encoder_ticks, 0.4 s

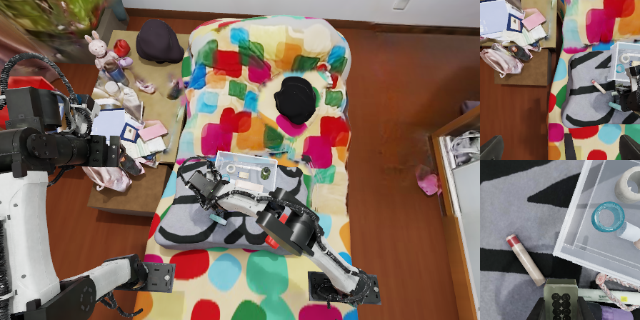R joints 60 143 98 -27 14 45, 298 119 100, 36 15 -92, 22 -97 -7, 23. L joints 13 77 98 -84 6 11, 276 352 478, 45 -1 -89, -1 -100 0, 94. Camera 26 17 1016, 41 1 -91, 5 -100 1
2725,3669,3160,1744,2205,2563,23,2190,2930,3166,1089,2118,2177,94

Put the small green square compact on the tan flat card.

2626,3598,3180,1617,2047,2077,13,2190,2930,3166,1089,2118,2177,94
